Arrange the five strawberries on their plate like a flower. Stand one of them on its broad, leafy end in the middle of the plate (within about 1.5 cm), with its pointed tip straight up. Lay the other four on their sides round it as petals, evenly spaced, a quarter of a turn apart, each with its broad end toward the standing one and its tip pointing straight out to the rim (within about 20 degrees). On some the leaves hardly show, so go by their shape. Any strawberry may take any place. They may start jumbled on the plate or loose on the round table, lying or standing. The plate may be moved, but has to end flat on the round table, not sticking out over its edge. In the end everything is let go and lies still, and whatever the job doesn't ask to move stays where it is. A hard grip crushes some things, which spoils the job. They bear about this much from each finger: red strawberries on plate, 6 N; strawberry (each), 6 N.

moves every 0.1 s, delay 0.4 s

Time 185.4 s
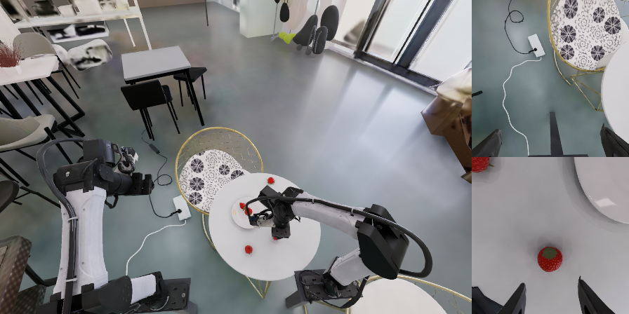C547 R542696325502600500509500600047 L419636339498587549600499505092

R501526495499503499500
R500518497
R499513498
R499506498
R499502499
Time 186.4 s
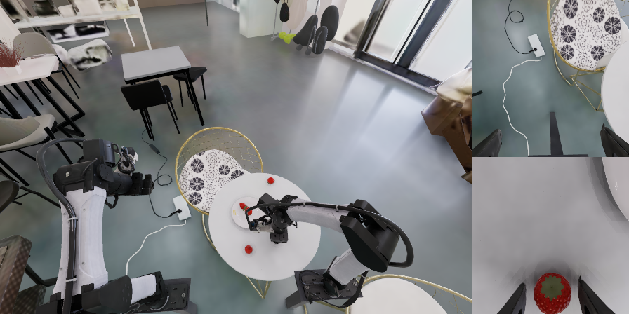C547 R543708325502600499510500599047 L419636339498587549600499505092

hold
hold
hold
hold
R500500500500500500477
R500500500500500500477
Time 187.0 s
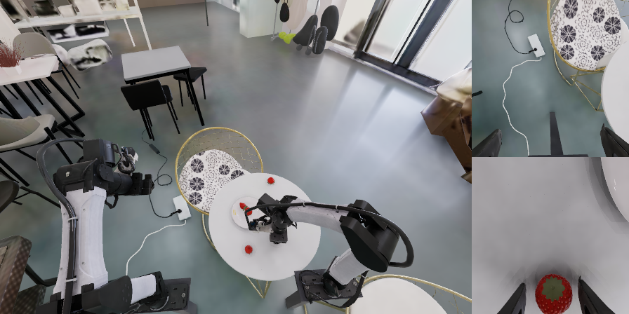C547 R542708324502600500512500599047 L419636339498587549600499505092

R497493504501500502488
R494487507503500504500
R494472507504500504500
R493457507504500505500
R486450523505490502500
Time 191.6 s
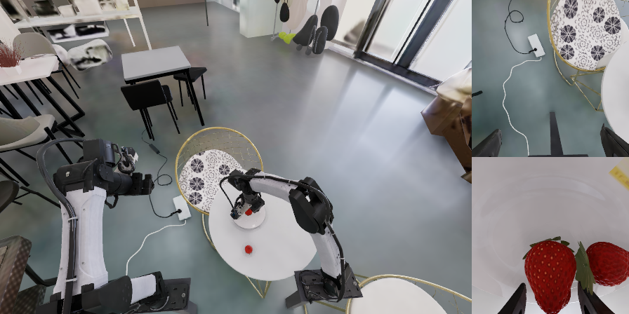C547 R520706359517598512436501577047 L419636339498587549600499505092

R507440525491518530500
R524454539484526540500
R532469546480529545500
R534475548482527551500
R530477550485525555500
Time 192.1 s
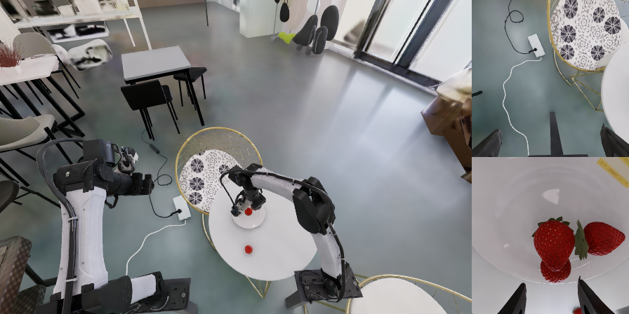C547 R523699360515599508440503580047 L419636339498587549600499505092

R528481553491523558500
R526481557497522560500
R518486548501520557500
R511491538503519554500
R496493519502513544500
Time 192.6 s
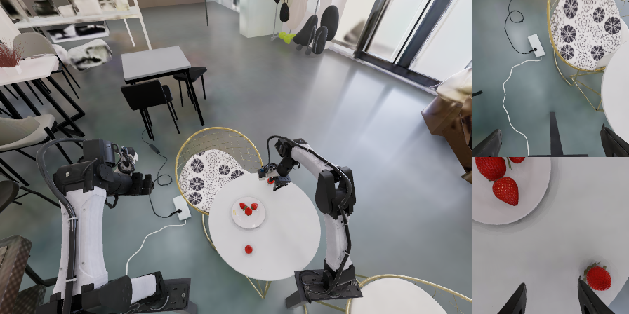C547 R545692381463592491482502598047 L419636339498587549600499505092

R486496504498508535500
R479499498496503521500
R479503496495500510500
R483501496496499506500
R486499496497498505500
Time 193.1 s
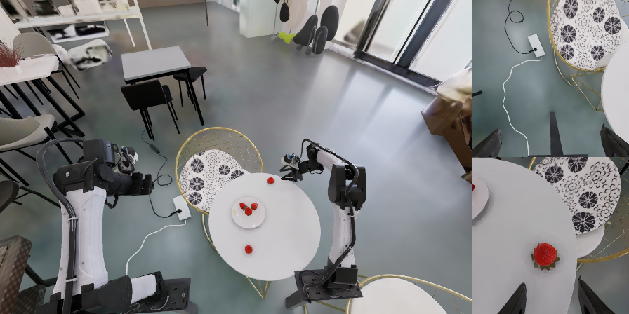C547 R557696399418557511510496599047 L419636339498587549600499505092

R492497497498499505500
R494496498499499504500
R494494498499499504500
R494494498499499504500
R494495499499499504500
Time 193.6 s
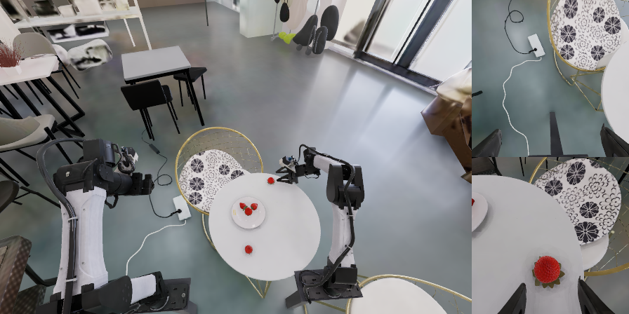C547 R552699398414550511512500599047 L419636339498587549600499505092

R495495500500500503500
R497497500
R499498499
hold
hold
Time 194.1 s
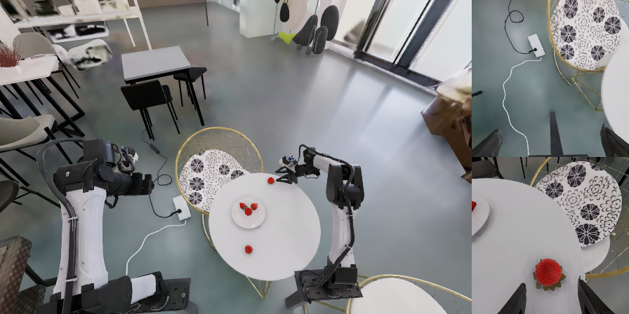C547 R551698398413548510512501599047 L419636339498587549600499505092

hold
hold
R501498501
R500498501
R501498501
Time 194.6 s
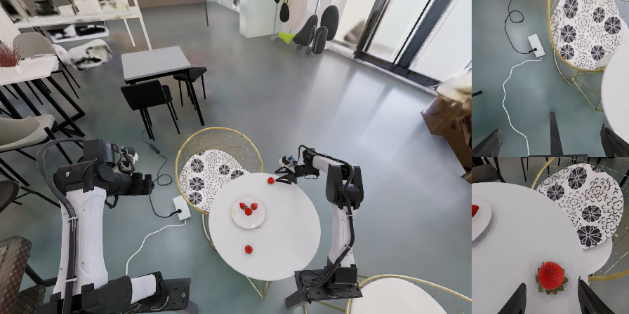C547 R551698398412547509512502599047 L419636339498587549600499505092

R501498501
R500498500
R493507500
R486516500
R483520498
R485521497496500500500
R491519498496500500500
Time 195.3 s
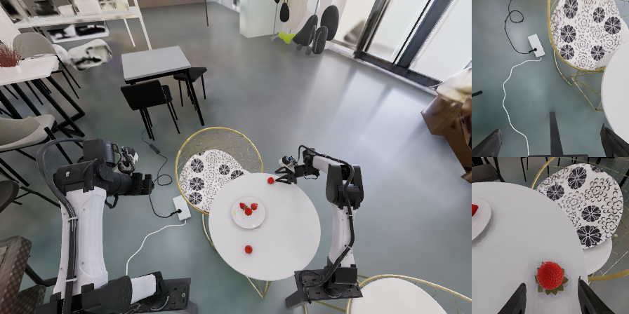C547 R551699398412547510512501599047 L419636339498587549600499505092

R495519499496501499500
R497519498495501499500
R498517497495501499500
R499515497496500499500
R500514498496500499500
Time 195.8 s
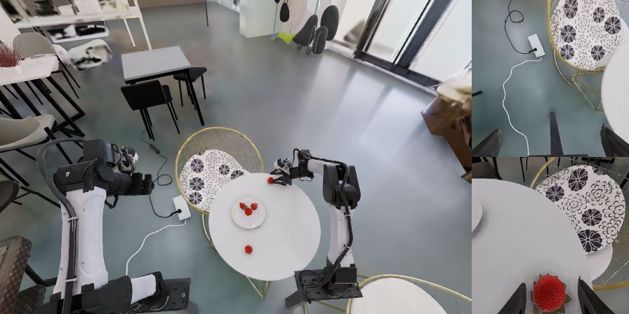C547 R545702399412546511511497599047 L419636339498587549600499505092

R500514498496500499500
R500514498497500499500
R500510499
R500505500
R500502500
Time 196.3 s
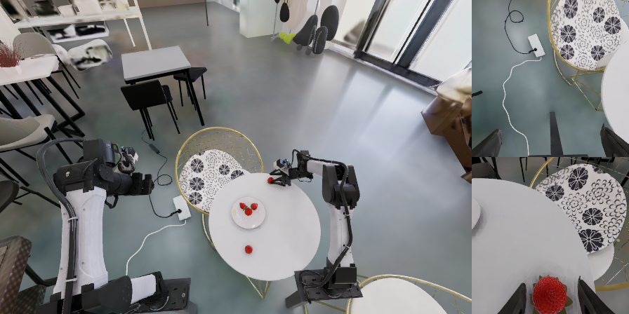C547 R545704398412546511512499599047 L419636339498587549600499505092

hold
hold
hold
hold
R500500501500500500481
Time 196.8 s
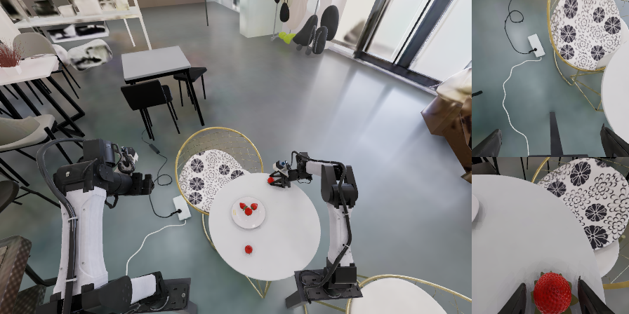C547 R545707398412546510512501599047 L419636339498587549600499505092

R500500501500500500481
R500489505503500500490
R500477509506500500500
R500461509506500500500
R500446508507500500500
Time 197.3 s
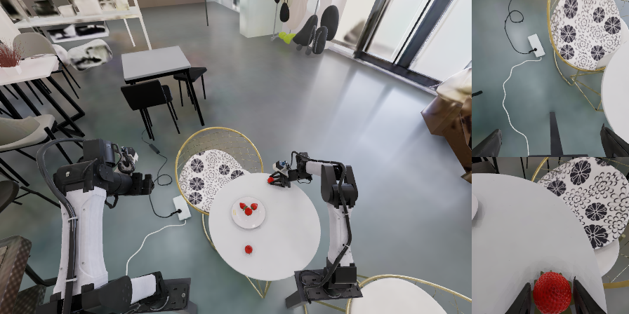C547 R545707398412547510512502599033 L419636339498587549600499505092

R491438495505494486500
R482433483503488473500
R468440468509481459500
R462453458514476452500
R462468448516475448500
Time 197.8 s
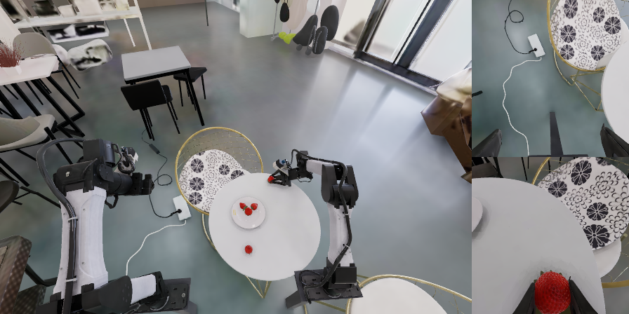C547 R545703397413549507511507599028 L419636339498587549600499505092

R466476448518475447500
R471490449521475446500
R473499453524475446500
R476500459531474450500
R476500468535474454500
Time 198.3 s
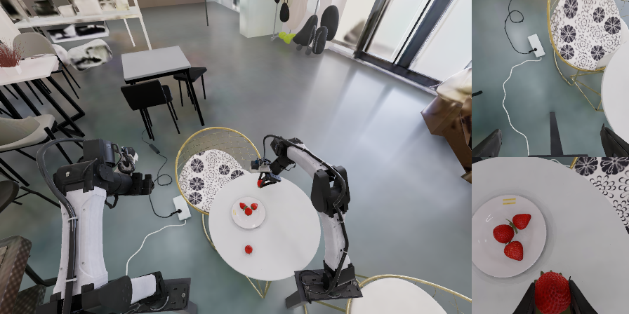C547 R526686375451585483483510598028 L419636339498587549600499505092

R489510482534477461500
R497517496532480468500
R507518508523489479500
R514518514515496486500
R513515515509500492500
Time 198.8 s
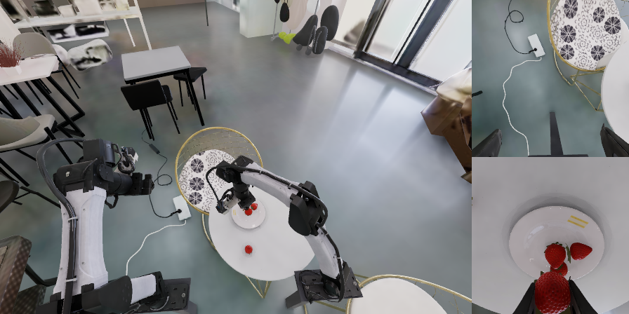C547 R507688347516599503445507583028 L419636339498587549600499505092

R511513510506500495500
R509509508504501497500
R509505506503501497500
R507501505503501498500
R507501505502501498500
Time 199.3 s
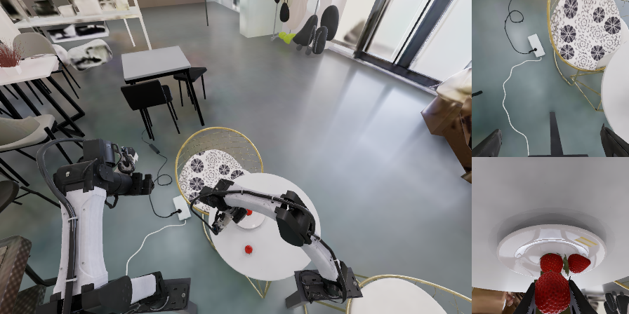C547 R505695345533591527434501575028 L419636339498587549600499505092

R507500505502501498500
R507500505502501498500
R506500505
R505499504
R503499504
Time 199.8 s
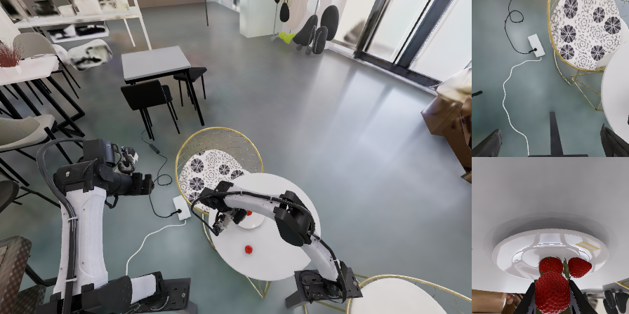C547 R506697346533590528434501575028 L419636339498587549600499505092

R502499503
R501498501
hold
hold
hold
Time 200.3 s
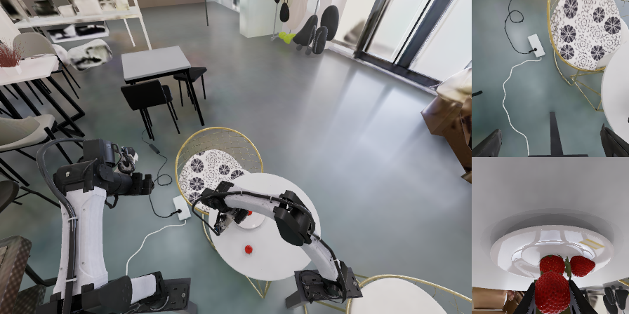C547 R507697347535589529434501575028 L419636339498587549600499505092

R499498500
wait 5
R498507499500499500500
R498516499
R499519498
R501519497
R502517497
R502517497
R502514497498499497500
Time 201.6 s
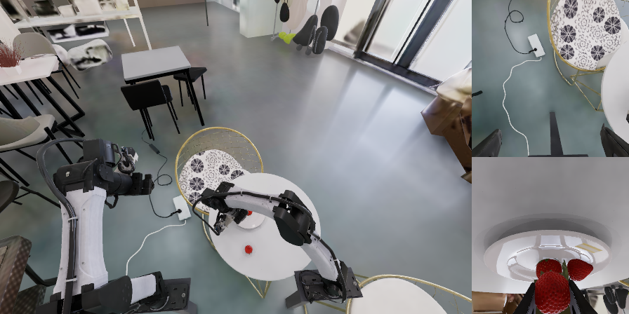C547 R506699348534589530435499576028 L419636339498587549600499505092

R502512497498499497500
R502511497499499498500
R502511497498499497500
R502510497498499497500
R501508497499499498500
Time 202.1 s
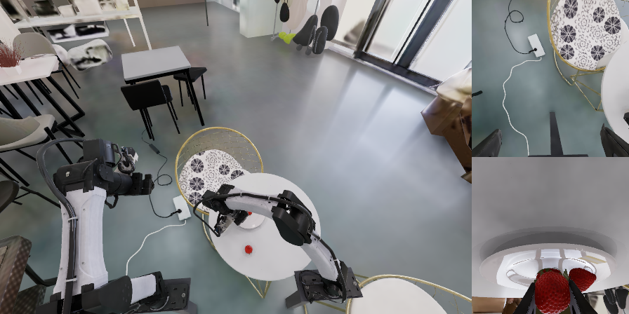C547 R507702348534589531435499576028 L419636339498587549600499505092

R501507497
R501506498
R500505499
R500503499
hold
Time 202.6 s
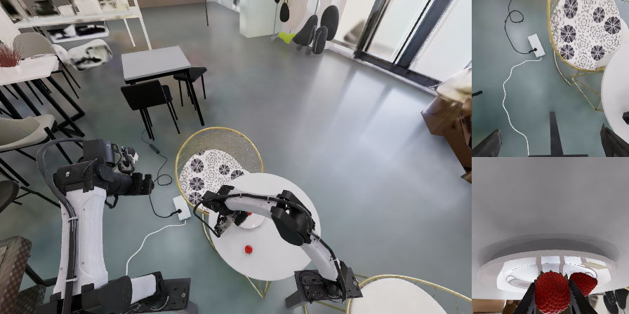C547 R507703347534589531435499576028 L419636339498587549600499505092

hold
R500500500500499500520
R500500500500499500520
R498497499498500501509
R495495498497500502500
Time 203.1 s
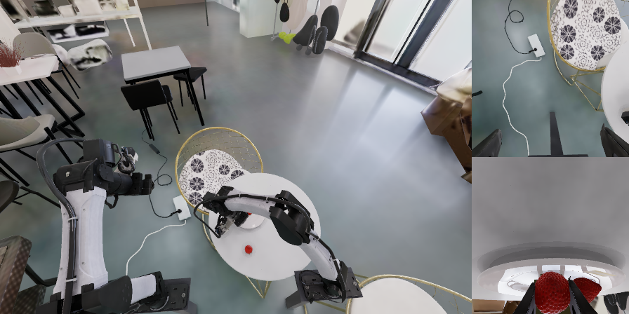C547 R507705347535589530435500576028 L419636339498587549600499505092

R494481497497500503500
R491467497498500504500
R494460477498501504500
R498458456498503503500
R498460433499504504500
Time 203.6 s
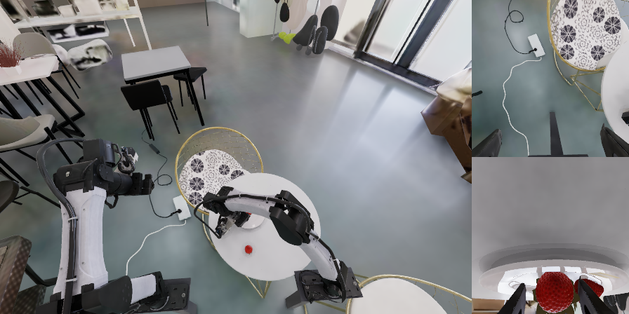C547 R508705347536589529434502575048 L419636339498587549600499505092

R497463420501505506500
R500476420501507507500
R503487425501509506500
R503502447500510507500
R501512466499510508500
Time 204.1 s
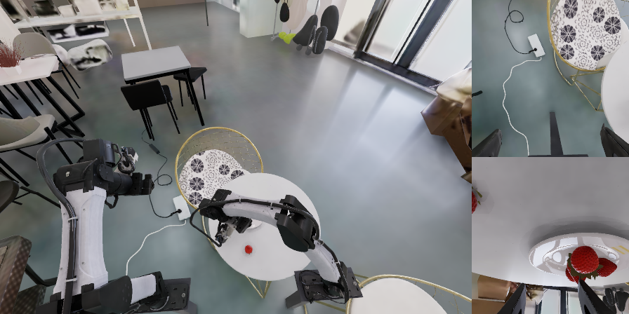C547 R510694333541587527433508574048 L419636339498587549600499505092

R500511488501508507500
R503505501504505505500
R501497503503503504500
R500493502503502504500
R498490501502502504500
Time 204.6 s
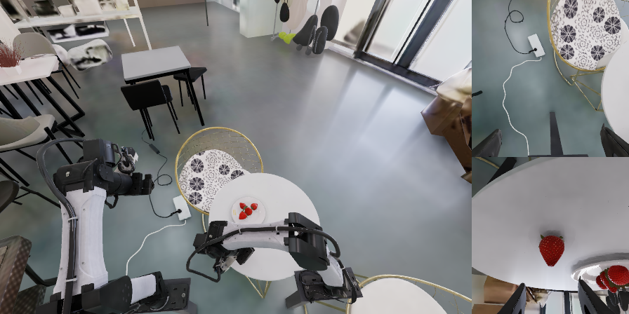C547 R510696310539588527435505576048 L419636339498587549600499505092

R499490501502502504500
R498490501502502504500
R498490501502502504500
R498490501501502504500
R499493500501501503500
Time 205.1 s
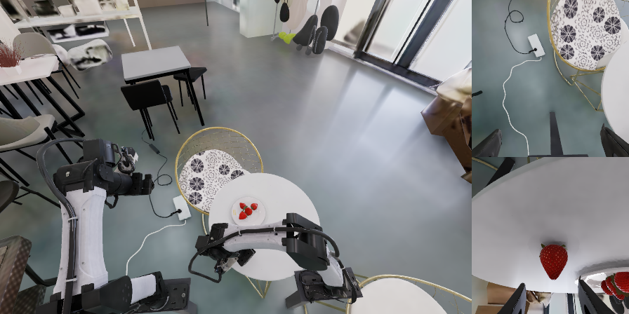C547 R511699310539588528436504577048 L419636339498587549600499505092

R499496500
hold
hold
hold
R506519504499501497500
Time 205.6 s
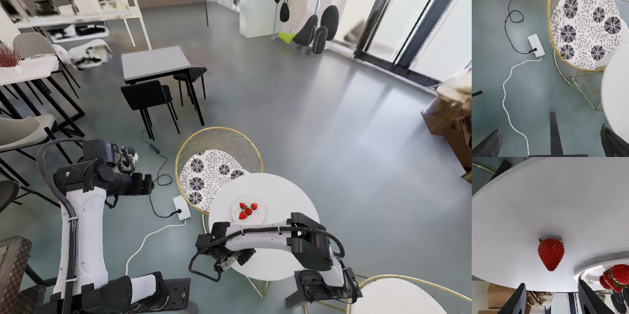C547 R511696310536589529437500578048 L419636339498587549600499505092

R512537508499502495500
R514542509499502494500
R515539508498501493500
R511530505498500494500
R509523503498499495500
R507518502498499495477
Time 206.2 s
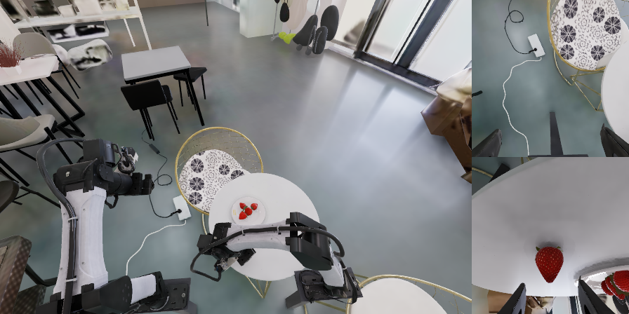C547 R511701311535589528439499579048 L419636339498587549600499505092

R507515502498499495477
R501506501499498498489
R496497500500497501500
R495483500500497501500
R494469499500497501500
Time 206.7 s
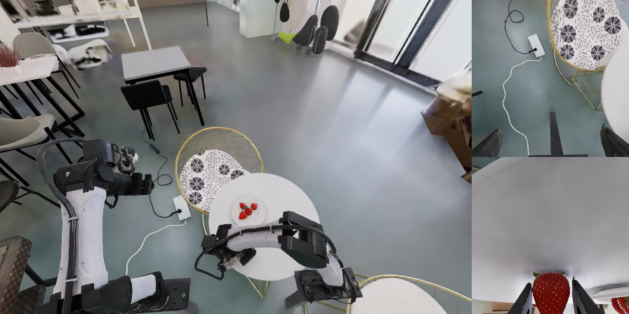C547 R513708313537588528440500580031 L419636339498587549600499505092

R495466504500508513500
R495471509501519525500
R500476516502529534500
R509481522502536536500
R509485526502538539500
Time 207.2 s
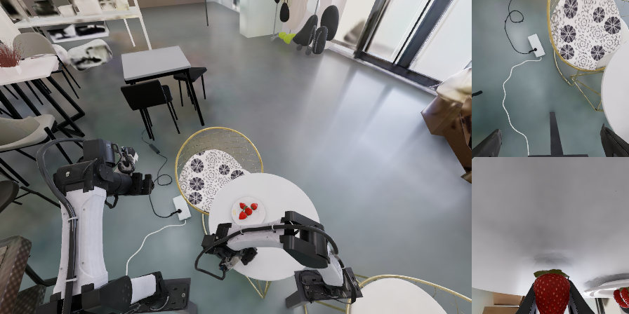C547 R515703313539588528440502580025 L419636339498587549600499505092

R509486527501539540500
R510489528500538541500
R510492529499536542500
R510496529498534543500
R510499528497532544500
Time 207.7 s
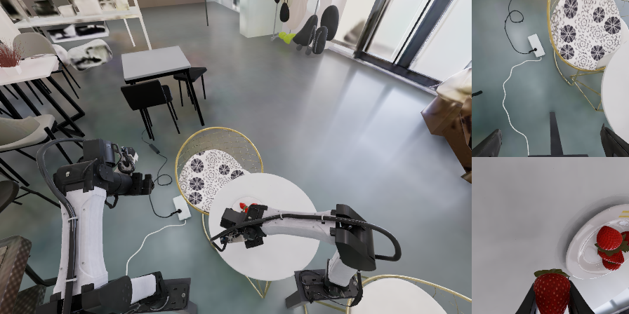C547 R515692324500595530481471594025 L419636339498587549600499505092

R510505525497529544500
R509510522497526544500
R507518513495520537500
R506524506494515530500
R502527499492508518500
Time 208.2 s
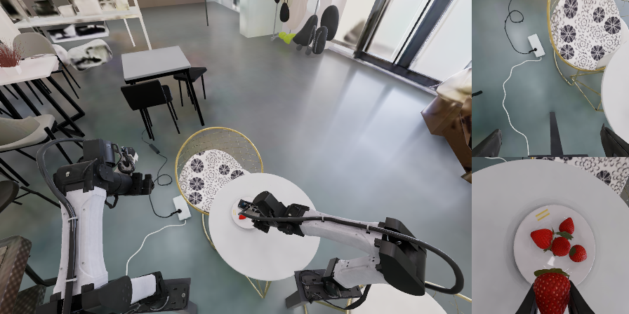C547 R519686340459577549547472584025 L419636339498587549600499505092

R502533496491503508500
R501530496493501501500
R500524497497501499500
R500517497
R500513497498500498500
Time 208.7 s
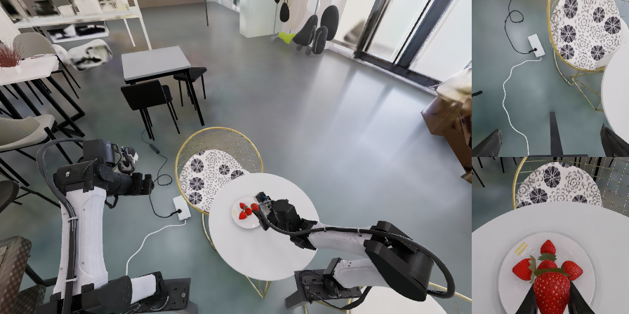C547 R521690347443552563573497568025 L419636339498587549600499505092

R500510498
R499509498
R499508498
R499508498
R499506498
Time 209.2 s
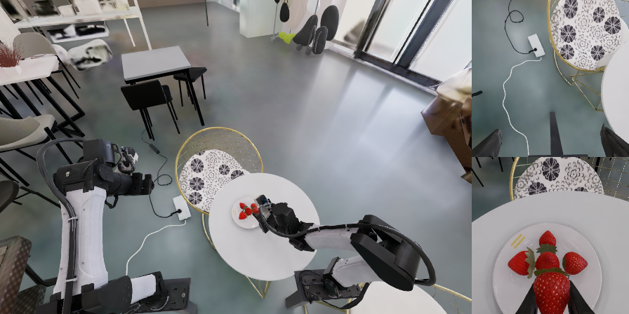C547 R521695347443553563574500567025 L419636339498587549600499505092

R499504499
R500502499
hold
hold
hold
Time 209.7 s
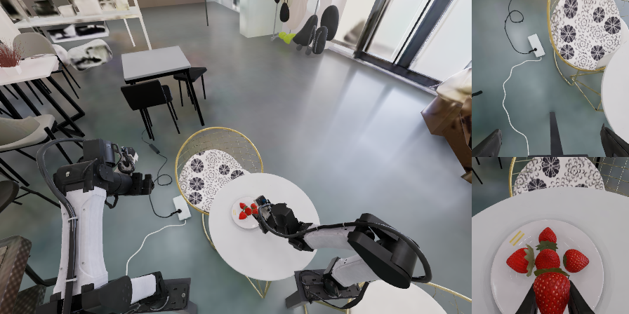C547 R521697347444555562574500567025 L419636339498587549600499505092

hold
R496510499
R493520499500498500500
R496527498
R501526498498499498500
R501517498
R500512499
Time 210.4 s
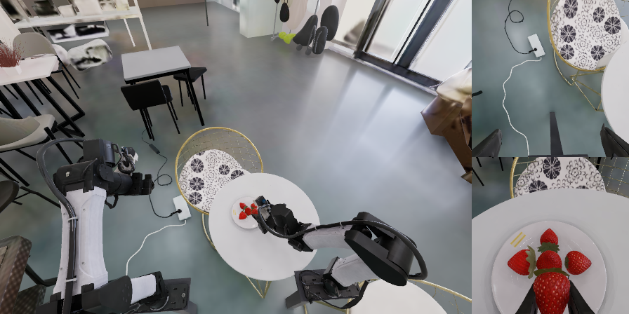C547 R520698347443553562574500568025 L419636339498587549600499505092

R500507499499499499523
R500504499499499499523
R496493503501499502511
R492484506503499504500
R492471506503499504500
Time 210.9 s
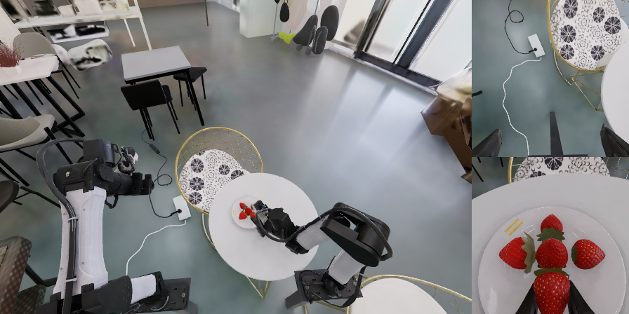C547 R520706346443554562573500568031 L419636339498587549600499505092

R492457506504499504500
R491444508504499506500
R490437509503498507500
R490419509491498497500
R490400510481498488500
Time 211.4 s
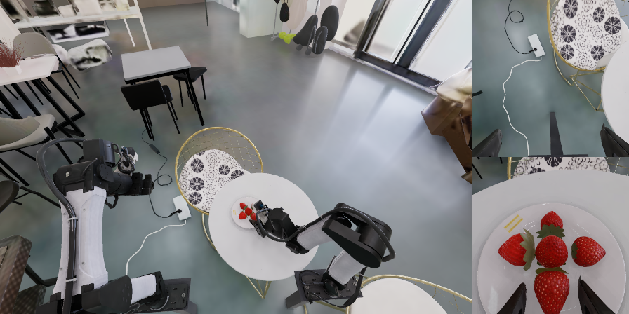C547 R521705345444556561573500568047 L419636339498587549600499505092

R485427515488499493540
R484475517497501498540
R497518504496501495523
R502519501495501495505
R503502502
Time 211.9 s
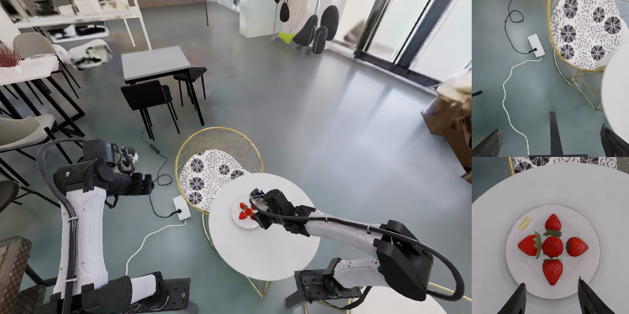C547 R520684345454575548572500569058 L419636339498587549600499505092

R502499502
R502498502
R502498502
R501498502
R500497502
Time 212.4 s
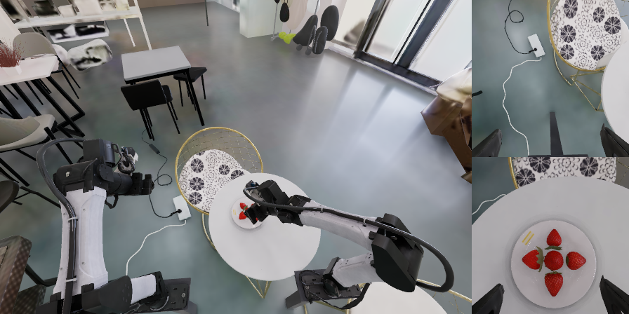C547 R518683347457578545573500569091 L419636339498587549600499505092

R499497502
R499497502
R499496502
R499496502
R499496502
R499496502
R499498501
hold
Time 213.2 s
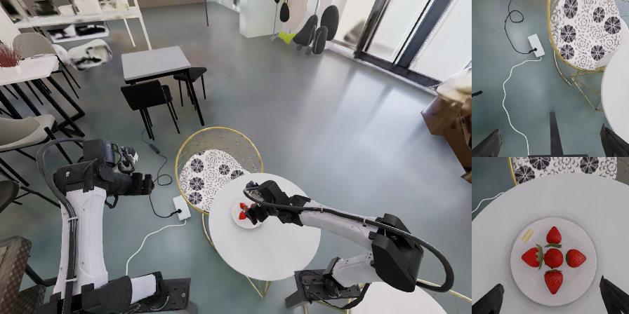C547 R518684347457579545573500569091 L419636339498587549600499505092

hold
hold
hold
hold
hold
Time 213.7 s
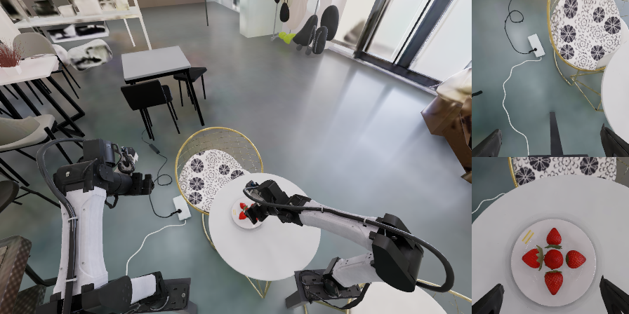C547 R518683347457578545573500569091 L419636339498587549600499505092

hold
hold
hold
hold
hold
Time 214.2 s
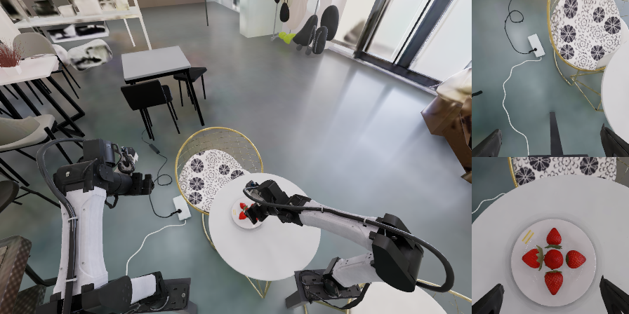C547 R518683347457578545573500569091 L419636339498587549600499505092

hold
hold
hold
hold
hold
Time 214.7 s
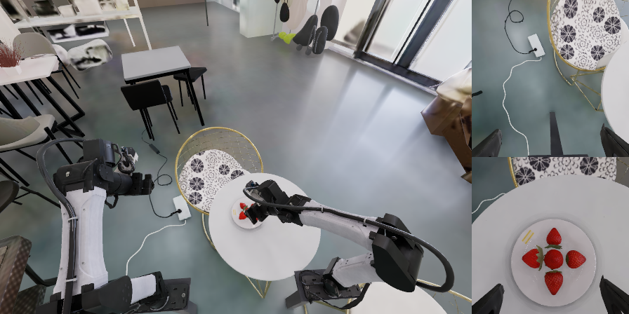C547 R518683347457578545573501569091 L419636339498587549600499505092

done
